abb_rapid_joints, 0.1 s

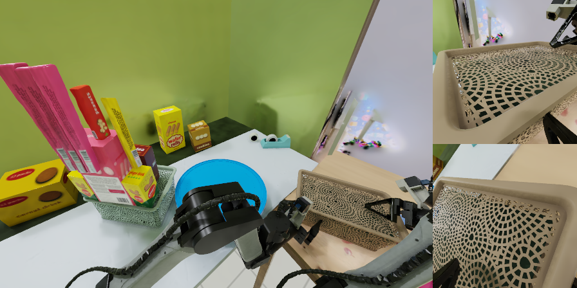R joints -73 116 82 -70 -51 -68, 222 -504 93, 69 38 -61, 2 -86 -51, 93. L joints -68 141 65 76 -10 1, 242 -299 58, 53 -85 -1, -85 -53 -2, 84. Camera -84 -4 554, 83 1 -55, 0 -100 -1
T_ROB_R: MoveAbsJ [-72.7,116.2,82.2,-70.4,-50.7,-68.4], vmax, fine, tool0;
T_ROB_R: g_MoveTo 93.1;
T_ROB_L: MoveAbsJ [-68.3,140.7,64.6,75.7,-10.1,0.9], vmax, fine, tool0;
T_ROB_L: g_MoveTo 83.6;

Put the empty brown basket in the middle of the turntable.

T_ROB_R: MoveAbsJ [-71.2,114.7,83.2,-82.3,-55.0,-68.9], vmax, fine, tool0;
T_ROB_R: g_MoveTo 93.2;
T_ROB_L: MoveAbsJ [-68.7,133.8,62.4,75.6,-5.7,3.6], vmax, fine, tool0;
T_ROB_L: g_MoveTo 80.8;
